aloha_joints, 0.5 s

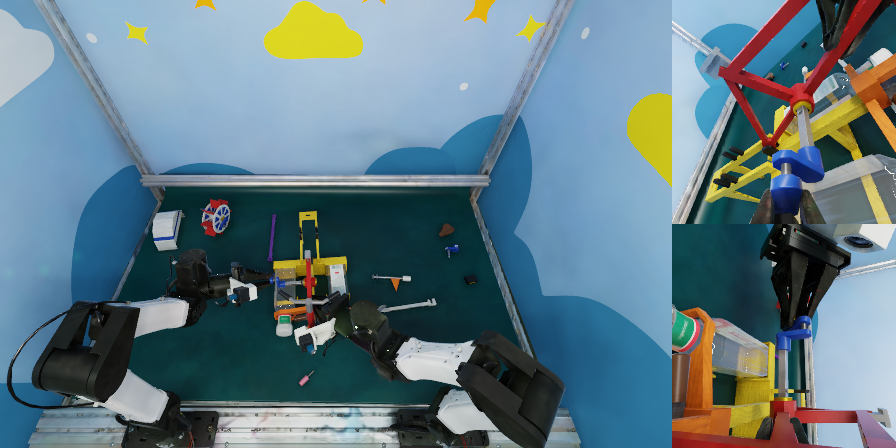R joints 51 79 21 46 -1 -77, 249 -10 139, 62 75 -23, 33 2 95, 10. L joints -9 92 32 36 63 68, 312 107 132, 27 -94 -20, -70 -5 -71, 15. Camera -99 -61 871, 63 -1 -78, -1 -100 0
[-0.153, 1.600, 0.555, 0.622, 1.108, 1.190, 0.17, 0.887, 1.371, 0.363, 0.795, -0.022, -1.344, 0.11]

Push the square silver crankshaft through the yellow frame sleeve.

[-0.211, 1.620, 0.565, 0.688, 1.040, 1.129, 0.00, 0.887, 1.371, 0.363, 0.795, -0.022, -1.344, 0.00]
